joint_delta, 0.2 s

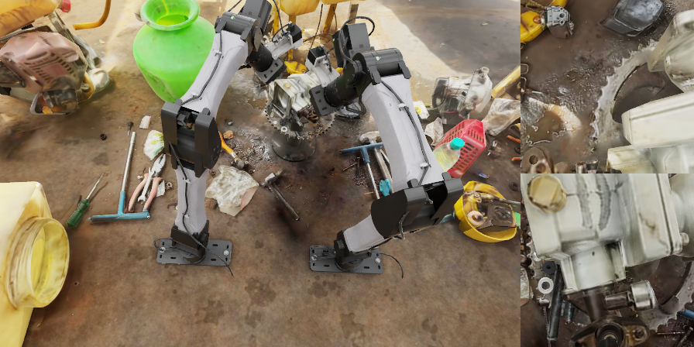R joints 16 84 99 -76 -7 -12, 315 -98 276, 41 24 -88, 50 -87 -1, 0. L joints -18 114 123 -68 21 31, 436 3 254, 34 -48 -81, -83 -56 -1, 0. Camera -198 37 855, 47 0 -88, 4 -100 2

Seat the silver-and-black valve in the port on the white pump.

R499486459534502498500
